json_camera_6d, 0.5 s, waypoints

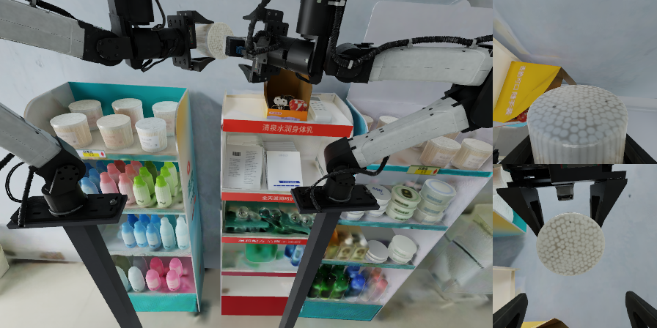R -1 -276 542, -68 -46 57, 12 -84 -53, 93. L -90 -299 576, 70 -36 62, 1 -86 -51, 73. Camera 408, 6 -82 -57
{"right": {"position": [-0.001, -0.276, 0.542], "rotation": [-0.723, 0.287, -0.628, 0.122, -0.842, -0.525], "gripper": 0.093}, "left": {"position": [-0.090, -0.299, 0.576], "rotation": [-0.717, -0.363, 0.595, 0.013, -0.860, -0.510], "gripper": 0.073}}

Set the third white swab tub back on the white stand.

{"right": {"position": [-0.022, -0.300, 0.579], "rotation": [-0.808, 0.270, -0.524, 0.039, -0.863, -0.505], "gripper": 0.094}, "left": {"position": [-0.090, -0.297, 0.578], "rotation": [-0.717, -0.367, 0.593, 0.020, -0.861, -0.508], "gripper": 0.062}}
